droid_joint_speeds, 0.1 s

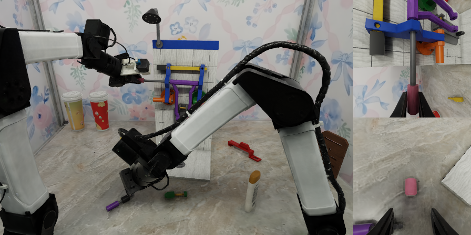R joints 72 115 68 -6 27 28, 217 128 44, 59 38 -71, 56 -83 3, 51. L joints -13 90 87 -31 26 88, 432 133 303, 63 -59 -51, -57 10 -82, 14. Camera -317 18 484, 92 -2 -40, -2 -100 1

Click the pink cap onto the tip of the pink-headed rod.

[0.00, 0.00, -0.01, 0.02, 0.00, 0.00, 0.45, 0.00, 0.00, 0.00, 0.00, 0.00, 0.00, 1.00]
